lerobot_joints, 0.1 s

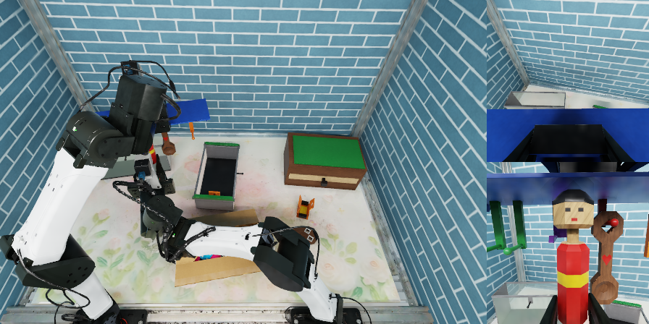R joints 72 120 94 51 59 -20, 313 172 344, 96 19 19, 19 -98 -2, 26. L joints -40 99 138 -73 -48 -26, 364 164 470, 90 20 -38, 22 -98 1, 56. Camera -132 -48 875, 64 -2 -77, -1 -100 2
{"right_j1.pos": 72.0, "right_j2.pos": 120.5, "right_j3.pos": 93.6, "right_j4.pos": 50.9, "right_j5.pos": 58.5, "right_j6.pos": -19.6, "right_grip.pos": 27, "left_j1.pos": -40.2, "left_j2.pos": 98.7, "left_j3.pos": 137.8, "left_j4.pos": -72.9, "left_j5.pos": -47.7, "left_j6.pos": -26.4, "left_grip.pos": 60}

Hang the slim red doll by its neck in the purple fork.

{"right_j1.pos": 71.8, "right_j2.pos": 122.4, "right_j3.pos": 95.1, "right_j4.pos": 50.8, "right_j5.pos": 56.7, "right_j6.pos": -19.4, "right_grip.pos": 0, "left_j1.pos": -40.2, "left_j2.pos": 98.8, "left_j3.pos": 137.9, "left_j4.pos": -73.1, "left_j5.pos": -47.6, "left_j6.pos": -26.2, "left_grip.pos": 15}
